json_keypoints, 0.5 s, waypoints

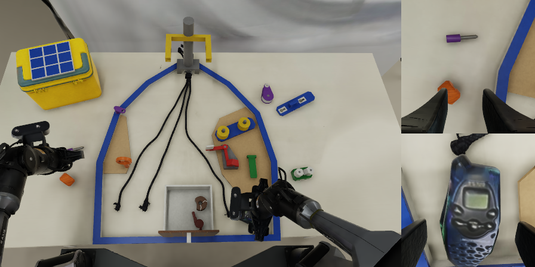R 136 -186 40, -1 0 -100, 98 -20 -1, 79. L 261 352 151, 35 7 -93, 21 -98 0, 30. Camera 9 14 857, 42 -5 -90, -2 -100 5
{"right": {"points": [137.2, -185.7, 160.0, 87.8, -175.4, 40.4, 185.0, -195.8, 39.7]}, "left": {"points": [218.9, 343.3, 262.5, 266.7, 327.6, 150.7, 256.0, 376.7, 150.5]}}

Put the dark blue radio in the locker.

{"right": {"points": [137.7, -185.1, 144.9, 86.7, -176.2, 25.6, 184.7, -195.9, 24.2]}, "left": {"points": [219.0, 343.2, 262.5, 266.7, 327.5, 150.6, 256.0, 376.7, 150.4]}}
